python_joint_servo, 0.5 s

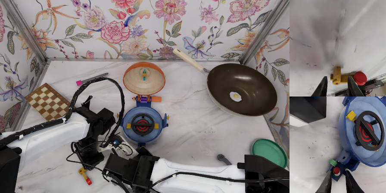R joints 72 105 65 -34 33 22, 201 24 53, 60 5 -80, 58 -72 39, 25. L joints -31 96 55 -67 -2 21, 174 204 32, -24 19 -95, -79 -61 8, 35. Camera 8 8 696, 58 -1 -81, 0 -100 1
right.servo_j([1.257, 1.825, 1.135, -0.594, 0.573, 0.386])
right.gripper.move(0.025)
left.servo_j([-0.549, 1.684, 0.969, -1.166, -0.034, 0.371])
left.gripper.move(0.035)

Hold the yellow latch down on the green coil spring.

right.servo_j([1.242, 1.850, 1.113, -0.535, 0.549, 0.351])
left.servo_j([-0.542, 1.693, 0.926, -1.097, -0.037, 0.377])
left.gripper.move(0.036)
